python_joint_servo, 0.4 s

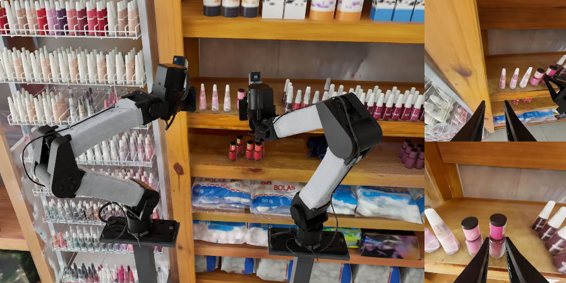R joints 37 71 36 27 32 1, 363 -72 256, 99 7 -11, 8 -100 5, 27. L joints -38 42 46 -22 -31 -10, 269 133 312, 96 -9 -26, -9 -100 1, 32. Camera -695 -38 749, 85 8 -53, 9 -100 0
right.servo_j([0.641, 1.241, 0.631, 0.476, 0.560, 0.018])
right.gripper.move(0.027)
left.servo_j([-0.665, 0.730, 0.796, -0.377, -0.550, -0.176])
left.gripper.move(0.032)

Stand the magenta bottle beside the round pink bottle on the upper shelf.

right.servo_j([0.627, 1.266, 0.583, 0.622, 0.569, 0.026])
right.gripper.move(0.017)
left.gripper.move(0.033)
